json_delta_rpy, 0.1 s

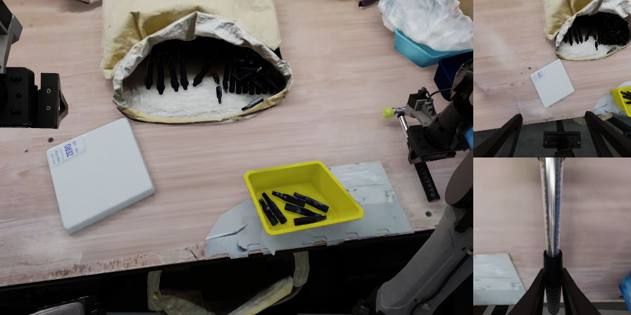R 354 -411 32, 1 -2 -100, 13 -99 2, 24. L 278 283 301, 46 2 -89, 2 -100 -1, 92. Camera -8 0 698, 47 -2 -88, 0 -100 2

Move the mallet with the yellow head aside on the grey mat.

{"right": {"position": {"x": 0.3, "y": 0.0, "z": 0.5}, "grip": 0.00}}
